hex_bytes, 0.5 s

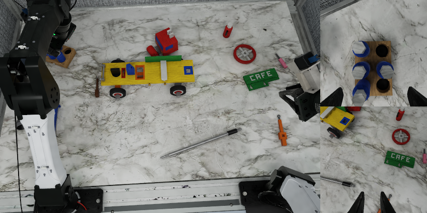R 323 578 274, -36 75 56, 85 0 53, 23. L -371 699 528, -46 87 18, 37 0 93, 86. Camera 790, -1 93 38, 100 1 0

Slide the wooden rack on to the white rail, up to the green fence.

800800800800800800BE78007F48697FB7FA8010BE
